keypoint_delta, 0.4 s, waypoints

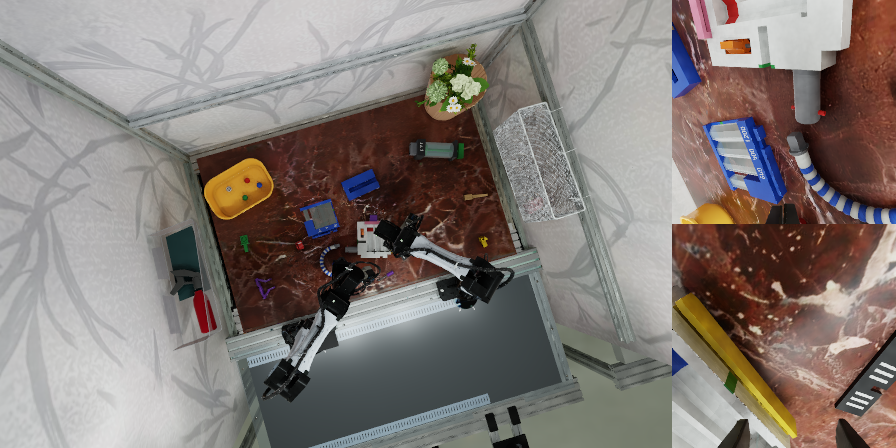R 224 1328 -10, 4 100 -7, 88 -6 -46, 47. L 20 1276 -66, 4 82 57, -6 57 -82, 0. Camera 1378, 0 100 5, 100 0 0

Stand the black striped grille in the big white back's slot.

R567486494497495538477505496 L500500500500500500500500500
